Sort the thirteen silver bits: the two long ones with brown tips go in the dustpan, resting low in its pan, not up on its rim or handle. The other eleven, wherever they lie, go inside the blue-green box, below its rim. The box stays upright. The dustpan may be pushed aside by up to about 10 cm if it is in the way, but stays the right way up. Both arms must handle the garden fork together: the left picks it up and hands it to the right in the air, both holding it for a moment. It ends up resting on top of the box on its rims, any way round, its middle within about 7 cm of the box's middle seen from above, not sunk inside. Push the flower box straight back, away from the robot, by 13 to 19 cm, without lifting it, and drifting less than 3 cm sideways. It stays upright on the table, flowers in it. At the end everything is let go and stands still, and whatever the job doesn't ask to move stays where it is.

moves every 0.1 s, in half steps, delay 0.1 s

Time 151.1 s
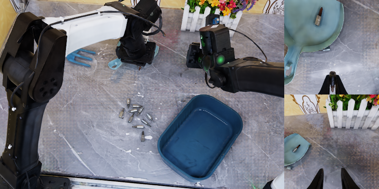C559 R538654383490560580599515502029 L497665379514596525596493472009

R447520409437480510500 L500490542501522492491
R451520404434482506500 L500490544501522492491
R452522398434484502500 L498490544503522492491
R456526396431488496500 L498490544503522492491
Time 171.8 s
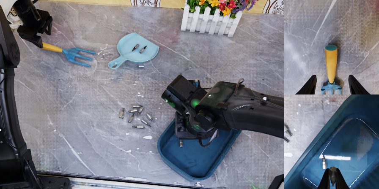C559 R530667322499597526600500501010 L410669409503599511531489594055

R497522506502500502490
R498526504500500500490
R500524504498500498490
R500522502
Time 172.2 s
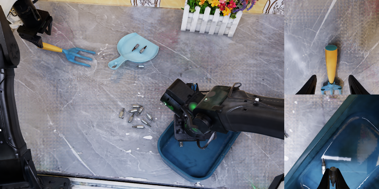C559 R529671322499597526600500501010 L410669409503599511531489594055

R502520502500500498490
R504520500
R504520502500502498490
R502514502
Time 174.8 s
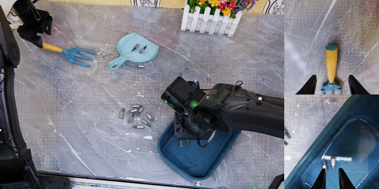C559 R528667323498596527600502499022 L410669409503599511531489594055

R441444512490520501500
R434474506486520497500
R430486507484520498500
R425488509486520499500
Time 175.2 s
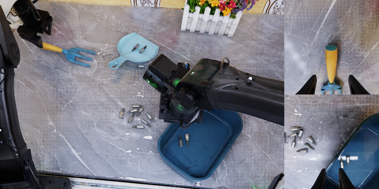C559 R519657328497596527599505491022 L410669409503599511531489594055

R421488511488520501500
R419492510488520503500
R418496508488520501500
R420508505486520501500
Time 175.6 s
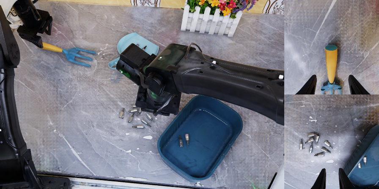C559 R505655334499597524598506480022 L410669409503599511531489594055

R420518505486520501500
R430538501486520501500
R436550500486520499500
R449566495486520499500
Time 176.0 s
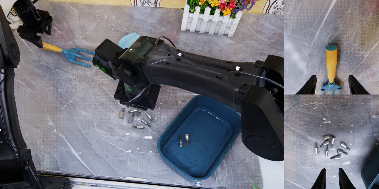C559 R493658338500598521595506471022 L410669409503599511531489594055

R459572492488518499500
R473554488490514501500
R477548488492510501500
R479544488494506503500
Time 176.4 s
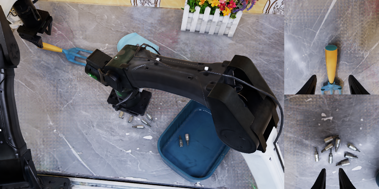C559 R490668339505599516593502462022 L410669409503599511531489594055

R483546488494504501500
R487548485492502499500
R490550481492502497500
R492546481492500497500
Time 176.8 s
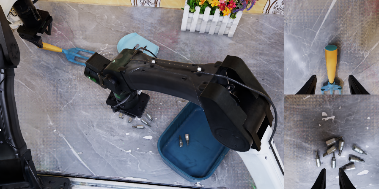C559 R488672339504599516591503460022 L410669409503599511531489594055

R494542480492500497500
R494538480492498497500
R496538480492498497500
R496540478492498497500
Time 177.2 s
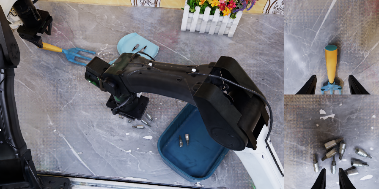C559 R488676339505599515591502459022 L410669409503599511531489594055

R496536478492498497500
R496530480492498497500
R494524480492498497500
R494522480492498497500
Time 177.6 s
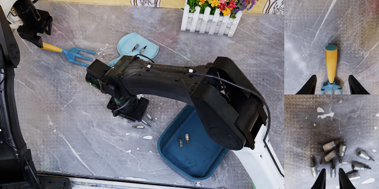C559 R489678339506599515591501459022 L410669409503599511531489594055

R494520480494498497500
R494518480494498499500
R494514482494498499500
R497508488
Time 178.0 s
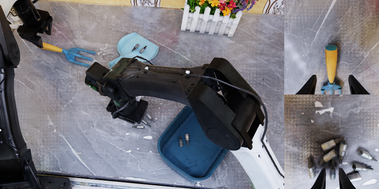C559 R488680338507599513592499460022 L410669409503599511531489594055

R502506496
hold
hold
hold
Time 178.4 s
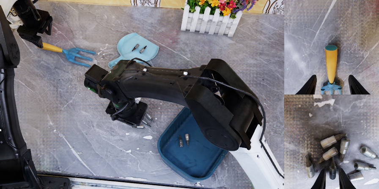C559 R488681336506599512592499460022 L410669409503599511531489594055

hold
R502498502500502500478
R502498502500502500478
R502498500500500500491
R502498500500500500491
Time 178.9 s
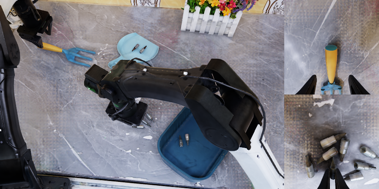C559 R488681336506599511592499460009 L410669409503599511531489594055

R502498500500500500491
R496464502502500504491
R492428505507500509491
R496400504509500511491
R496374504513500515491
R516376497515500515491
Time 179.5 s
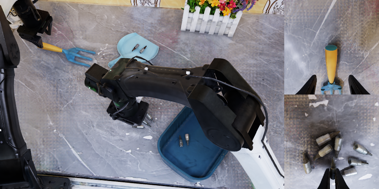C559 R489677336507599511592498460009 L410669409503599511531489594055

R537396487515500511491
R560424476513500505491
R572446473510500499491
R572454475512500499491
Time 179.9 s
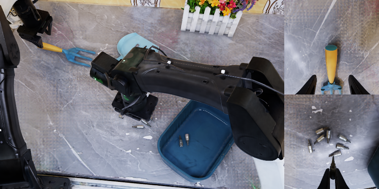C559 R495664332503599514592503460009 L410669409503599511531489594055

R568454478514500501491
R568450480516500502491
R565450484516500504491
R565454486516500504491
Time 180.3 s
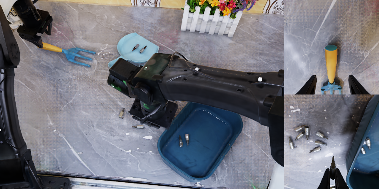C559 R507659325505599515592501460009 L410669409503599511531489594055

R567462486516500502491
R571480485516500501491
R571494485516498501491
R558520493516498501491
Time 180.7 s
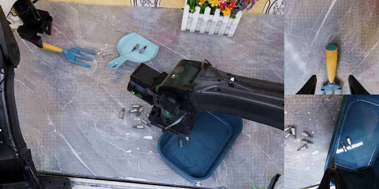C559 R518657319506598518591502459009 L410669409503599511531489594055

R540538500518498502491
R517548512516498501491
R502546518514498501491
R488536523514498503491
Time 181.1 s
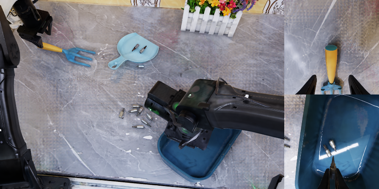C559 R527664315509598519591499459009 L410669409503599511531489594055

R488524523512498503491
R494522519510498501491
R496518518510498501491
R497520514508498499491
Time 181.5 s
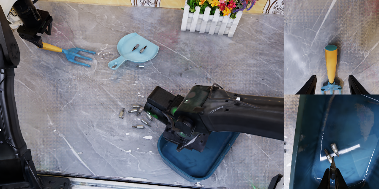C559 R526669316509598520591500459009 L410669409503599511531489594055

R499520514508498497491
R499516514508498497491
R499516514508498497491
R501516512506498497491
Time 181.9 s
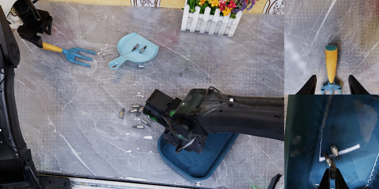C559 R526673317510597520591499459009 L410669409503599511531489594055

R501514512506498497491
R501508512508498499491
R499502512508498499491
R499500510508498499491
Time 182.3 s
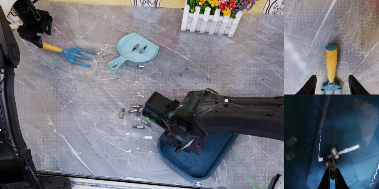C559 R526675317511597519591498459009 L410669409503599511531489594055

R499498512508498499491
R499498512508498499491
R499498510506498499491
R501498506
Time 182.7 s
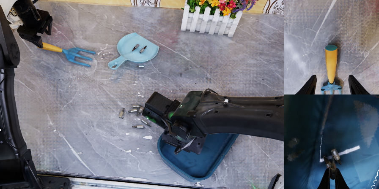C559 R526675318511597521591498459009 L410669409503599511531489594055

hold
hold
hold
hold
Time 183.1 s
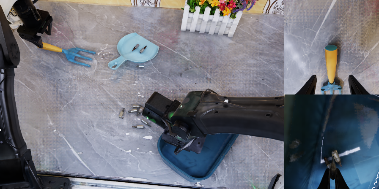C559 R526675318512597523591499459009 L410669409503599511531489594055

hold
R500500500500500500514
R500500498500500500514
R500500498500500500512
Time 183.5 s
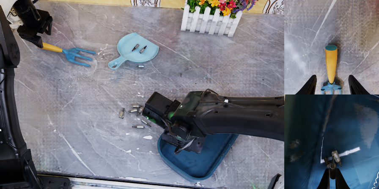C559 R526675318512597523592498460016 L410669409503599511531489594055

hold
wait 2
R496464502503500506500
R492428505507500511500
R483400508507500511500
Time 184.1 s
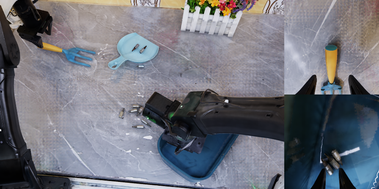C559 R527674318511597523592499460022 L410669409503599511531489594055

R471386515505498510500
R454414522
R448446523498496498500
R442482524495496494500
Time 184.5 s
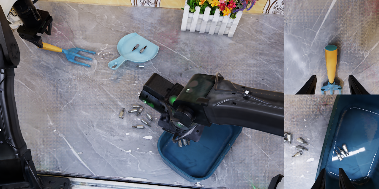C559 R520659322504596528592507460022 L410669409503599511531489594055

R436500526495496492500
R433504530497496494500
R427500535
R427498535500498500500
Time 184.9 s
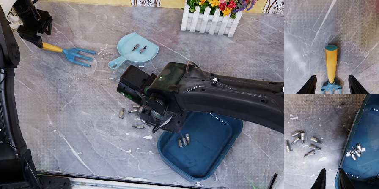C559 R510659326506596526593504463022 L410669409503599511531489594055

R427498537
R427500535500498500500
R427502535
R427502533498496498500
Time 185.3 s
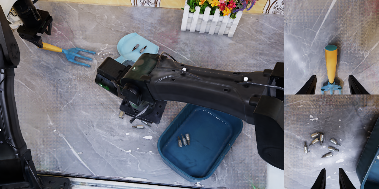C559 R497659332505596526593505464022 L410669409503599511531489594055

R429504535
R433514532
R438524528498496496500
R454548518495496494500
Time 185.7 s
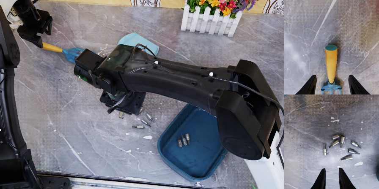C559 R485660338504596527594506465022 L410669409503599511531489594055

R467560513495496494500
R483550508497496494500
R488546505498498496500
R486538505
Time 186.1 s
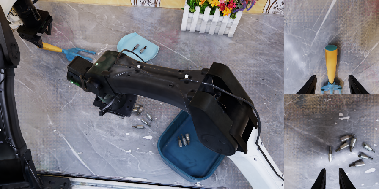C559 R481669340508597525594501466022 L410669409503599511531489594055

R488542505500498500500
R494546503
R498548500497498494500
R500544500497498494500
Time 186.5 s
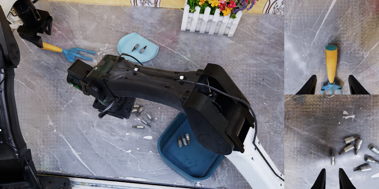C559 R480673340507597525594502467022 L410669409503599511531489594055

R498538500
R498532500
R500532500498500496500
R500534500
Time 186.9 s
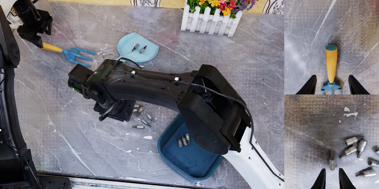C559 R480676340508597525594500467022 L410669409503599511531489594055

R500532500
R500524500
R498518500
R500516500
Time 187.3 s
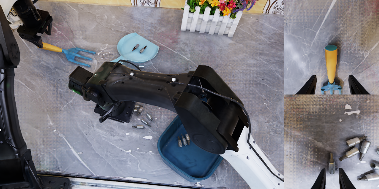C559 R480678340509597524594499467022 L410669409503599511531489594055

R500516500
R500516500
R500514500
R500510500
hold
